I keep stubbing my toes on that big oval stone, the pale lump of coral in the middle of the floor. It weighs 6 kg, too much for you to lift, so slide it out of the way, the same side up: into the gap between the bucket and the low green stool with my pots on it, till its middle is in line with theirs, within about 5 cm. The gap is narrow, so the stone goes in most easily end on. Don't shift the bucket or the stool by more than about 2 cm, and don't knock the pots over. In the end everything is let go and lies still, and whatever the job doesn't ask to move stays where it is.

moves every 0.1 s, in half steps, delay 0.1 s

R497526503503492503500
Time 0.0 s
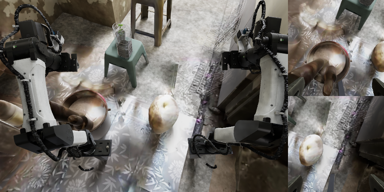C563 R591640361499589545600501501094 L418640356500587549600498504094

R493554506504484507500
R488592508509472510500
R486602515519462513500
R480612518529454514500
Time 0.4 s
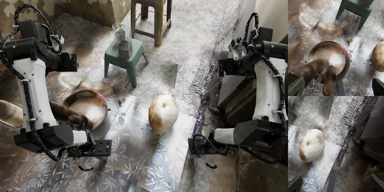C563 R590654359492591540600506507094 L418640356500587549600498504094

R476614526536448516500
R475616528540446515500
R476614530543444516500
R477612528546444513500
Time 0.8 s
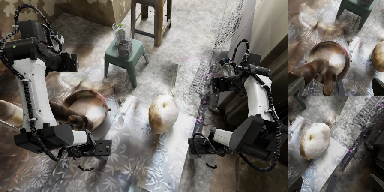C563 R587680357475588540595516526094 L418640356500587549600498504094

R480616525544446514500
R481624520541446513500
R482626516541448513500
R483624513545448511500
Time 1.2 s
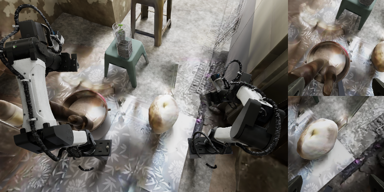C563 R584704355457581540585522548094 L418640356500587549600498504094

R483624513547450511500
R483624513547450511500
R481624512549452510500
R475624514549454510500
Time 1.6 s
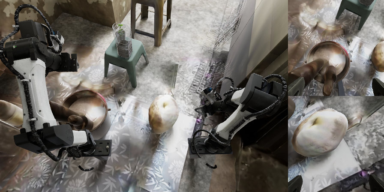C563 R581729352442574535571524567094 L418640356500587549600498504094

R472624517550454512500
R469622528552456512500
R459622531550456514500
R441614526543458518500
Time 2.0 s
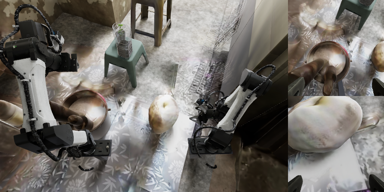C563 R577754350431565531553518582094 L418640356500587549600498504094

R423608521538458522500
R420584518530464522500
R422566513524472524500
R433542512518478524500
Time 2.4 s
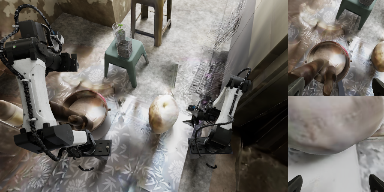C563 R568774354422558524534506594094 L418640356500587549600498504094

R440530508511484524500
R448518501506488521500
R453512497504490520500
R466504491499496519500
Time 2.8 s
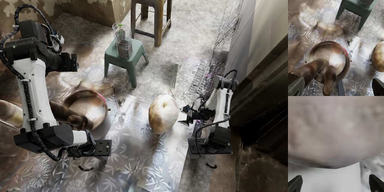C563 R560782357417553521523498597094 L418640356500587549600498504094

R475498487495500518500
R483492484493502517500
R483490486492502515500
R485492484490502516500
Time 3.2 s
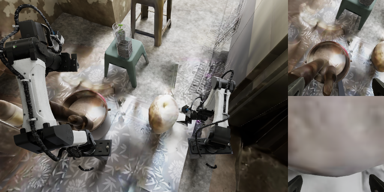C563 R559783358416551520521497598094 L418640356500587549600498504094

R485492484490502516500
R485494484491500513500
R489494484492500509500
R492496488493500506500
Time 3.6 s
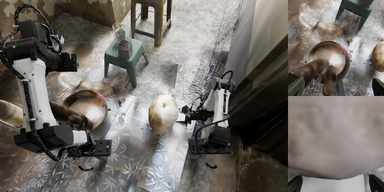C563 R558782357414547520522499597094 L418640356500587549600498504094

R495498491493500504500
R498500492
R498500492
R499500496
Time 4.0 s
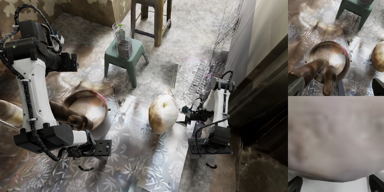C563 R557781356413546519522501597094 L418640356500587549600498504094

hold
hold
hold
hold
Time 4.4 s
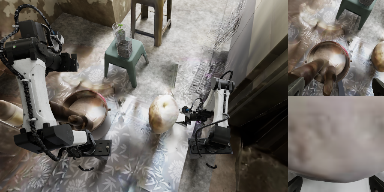C563 R557781356413546519522503597094 L418640356500587549600498504094

R492502507504500501500
R478502511505498503500
R470494513511496507500
R470484517516494512500
R467474522519490515500
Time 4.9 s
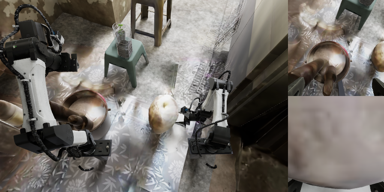C563 R555783355413547518522505597095 L418640356500587549600498504094

R464466525520488519500
R454464528518484520500
R448462530518482520500
R441460532519480521500
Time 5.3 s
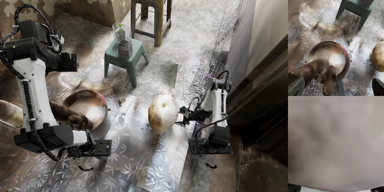C563 R554784356414548516521504598095 L418640356500587549600498504094

R438458531518478524500
R438454529514478527500
R437450525512478528500
R436448523512478528500
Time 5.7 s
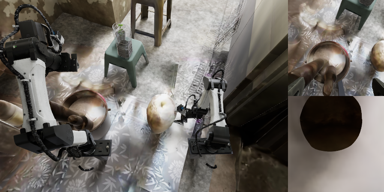C563 R550786359414550511514502599095 L418640356500587549600498504094

R431446521511478530500
R429446519511478530500
R427446520511478530500
R424446517509478529500
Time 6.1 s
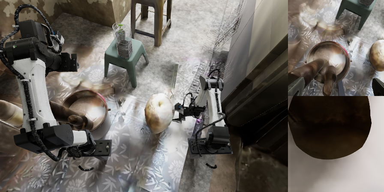C563 R547786362414550507509501600095 L418640356500587549600498504094

R425446514507478529500
R425446514505476530500
R426446512505476530500
R424446510505476530500
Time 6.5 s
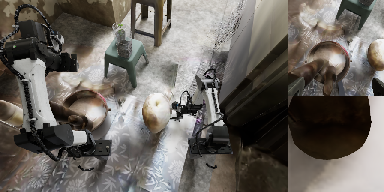C563 R542786364413550502503501600095 L418640356500587549600498504094

R425446508505478530500
R426448505505476530500
R425448506503476530500
R423448502503476530500
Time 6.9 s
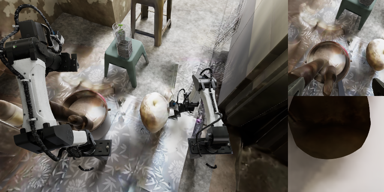C563 R538786366414550497497501600095 L418640356500587549600498504094

R421448501503476530500
R422448498503476530500
R420448497501476531500
R415448494502476533500
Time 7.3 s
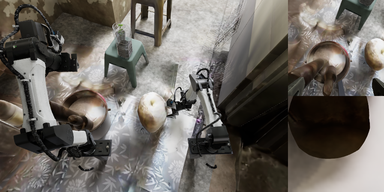C563 R534786368414551491490501600095 L418640356500587549600498504094

R414448492502476533500
R414448490502476533500
R413450488501476531500
R412450487499476532500
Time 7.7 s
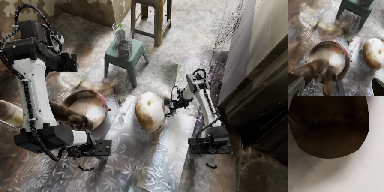C563 R529786369415551486485501599095 L418640356500587549600498504094

R414450484499476532500
R411450483497476532500
R408450479497476530500
R410450477497474530500
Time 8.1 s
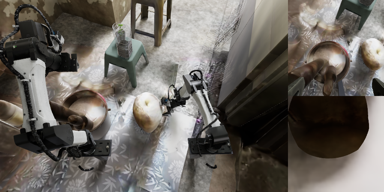C563 R525786370416550482479501598095 L418640356500587549600498504094

R410450477497474530500
R413450474495474531500
R414450471494476529500
R416450469494476529500
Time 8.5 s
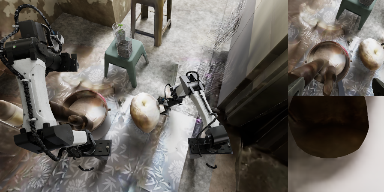C563 R520786371417550477473501596095 L418640356500587549600498504094

R415452467494476529500
R410452464492474530500
R407452463492474530500
R407452461492474528500
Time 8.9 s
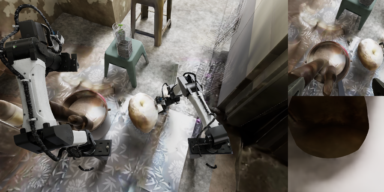C563 R516786371418550472468501595095 L418640356500587549600498504094

R408452457492474528500
R410452456492474528500
R413452453491474526500
R424452454491478526500
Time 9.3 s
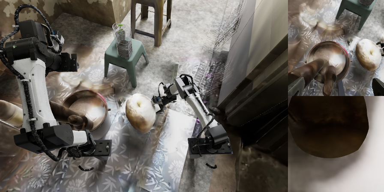C563 R511786371420550467463501593095 L418640356500587549600498504094

R423452452491478526500
R425454452489480526500
R422454450489478526500
R427454451490480528500
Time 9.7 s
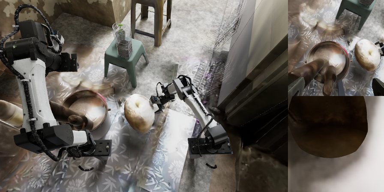C563 R509786371421551465460501591095 L418640356500587549600498504094

R424454450489480526500
R422454448489480526500
R419454447489480526500
R419454445489480526500
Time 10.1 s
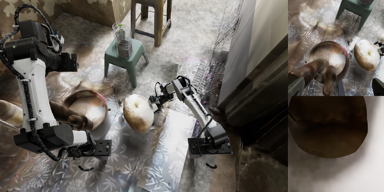C563 R507786371422551463457501590095 L418640356500587549600498504094

R423454446489482526500
R432454447487482527500
R434454449487484527500
R436456448487484527500
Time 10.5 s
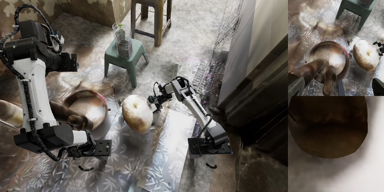C563 R505786371423551461455501589095 L418640356500587549600498504094

R438456448487486527500
R439456449487486527500
R441454449487486527500
R441456449487486527500
R441456449487486527500
R441456449487486527500
R441456449487486527500
R443456448487486527500
R437456444484486530500
R432458439483486534500
R426458434481484535500
R421458432480484537500
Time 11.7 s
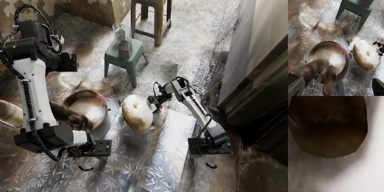C563 R505786371423550461455501589095 L418640356500587549600498504094

R419456430480482537500
R416456429481482535500
R421454430481482533500
R421452430481482533500
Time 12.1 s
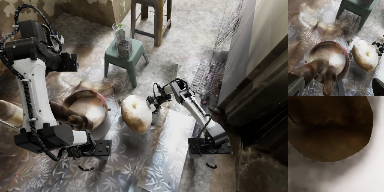C563 R503786370421547460455500589095 L418640356500587549600498504094

R419452432483482532500
R422452434482482530500
R426450434482482530500
R431450437482482530500
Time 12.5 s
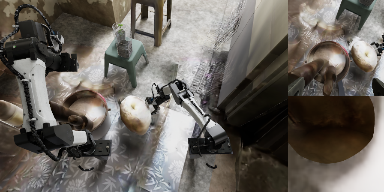C563 R500787369421546459453500588095 L418640356500587549600498504094

R434450438483484528500
R438450439483484528500
R438450439483484528500
R438450439483484528500
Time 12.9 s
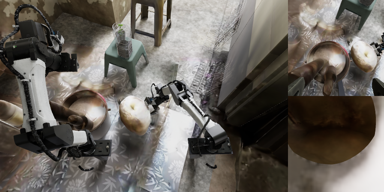C563 R499787369421545458453500588095 L418640356500587549600498504094

R438450439483484528500
R438450439483486528500
R438450439483486528500
R438450439483484528500
R440450441483484528500
R439448441483484528500
R498476457490502509500
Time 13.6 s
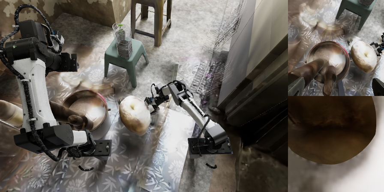C563 R499787369421545458453500588095 L418640356500587549600498504094

R557504473497518490500
R577498450497532482500
R575488452505542482500
R543470485521552481500
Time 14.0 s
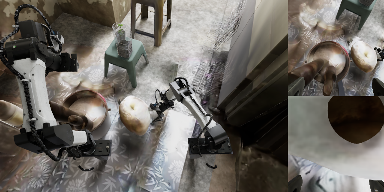C563 R510789352422546457461518590095 L418640356500587549600498504094

R516458526537558478500
R491452547546562478500
R479448542545566476500
R464444527543568475500
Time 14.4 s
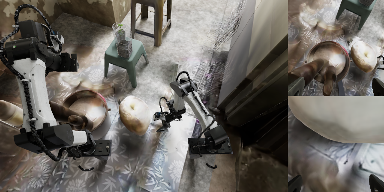C563 R518787338423558472485526595095 L418640356500587549600498504094

R458440521541572475500
R449432532544576479500
R439424548546580486500
R431418556548586494500
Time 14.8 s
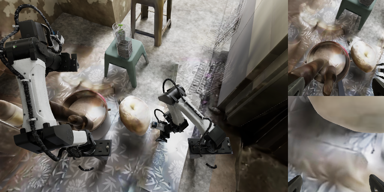C563 R518785322437577490511522597095 L418640356500587549600498504094

R428414553546590501500
R429416550544594508500
R431418548543596516500
R435422555543596527500
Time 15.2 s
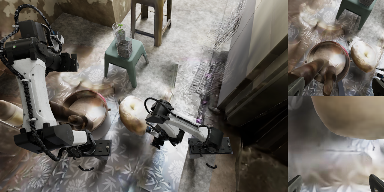C563 R511780317448584516537506593095 L418640356500587549600498504094

R445432554542596529500
R448440564544592535500
R449442566546586541500
R450442569547578544500
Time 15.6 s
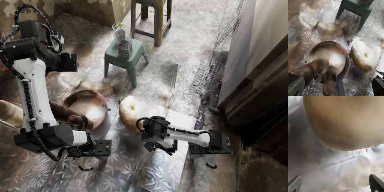C563 R504777316454577544566496575095 L418640356500587549600498504094

R461446566546570543500
R486454558539554532500
R508464548529538521500
R520470540522526512500
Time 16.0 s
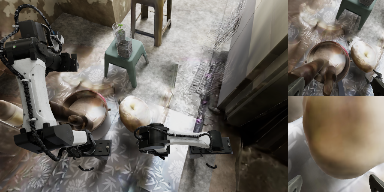C563 R495774321455562564582500557095 L418640356500587549600498504094

R514470533519520509500
R511470530519518509500
R509472529517516509500
R507474525515514508500
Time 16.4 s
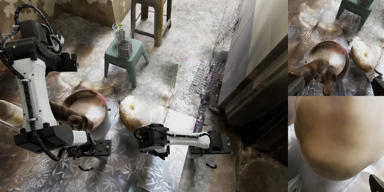C563 R497773323458559569585499553095 L418640356500587549600498504094

R504478520512510507500
R501480516511508507500
R499484511508506506500
R500490506504502505500
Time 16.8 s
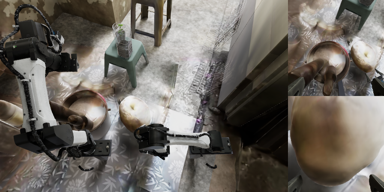C563 R497771325460555573587498549095 L418640356500587549600498504094

R501496502
hold
hold
hold
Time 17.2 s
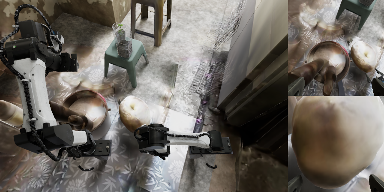C563 R497769325459553574588500548095 L418640356500587549600498504094

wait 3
R491500505499500496500
R481498514497500497500
R487498525499504496500
R493498533501508496500
R497494539503510495500
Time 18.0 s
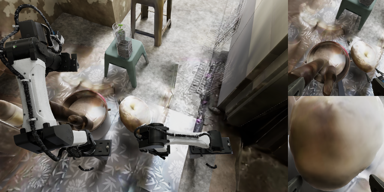C563 R497770326459553574588500548095 L418640356500587549600498504094

R501492544505514496500
R505490551507518496500
R510488555509520495500
R515488562510518493500
